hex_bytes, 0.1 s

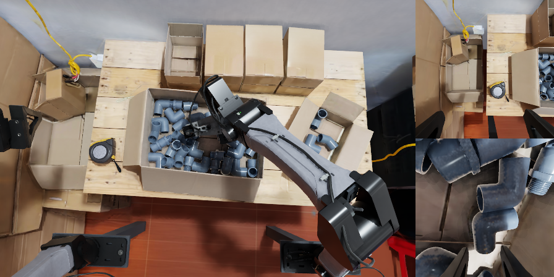R 45 719 204, -9 95 29, -26 -30 92, 39. L -349 451 136, 1 86 50, 100 0 -3, 92. Camera 753, 0 98 21, 100 0 0

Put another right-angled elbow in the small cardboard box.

7FD7FD823800800800928800800800800800800000
